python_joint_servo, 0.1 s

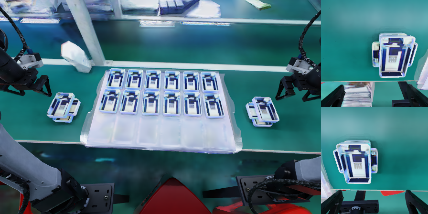R joints -22 94 78 -75 0 -17, 268 -414 133, -1 1 -100, -8 -100 -1, 92. L joints 27 111 99 -79 0 32, 324 476 131, -1 0 -100, -8 -100 0, 92. Camera -11 62 566, 51 -3 -86, -5 -100 1
right.servo_j([-0.377, 1.640, 1.366, -1.311, -0.007, -0.294])
right.gripper.move(0.092)
left.servo_j([0.476, 1.938, 1.727, -1.371, -0.005, 0.554])
left.gripper.move(0.092)

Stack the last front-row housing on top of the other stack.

finish()
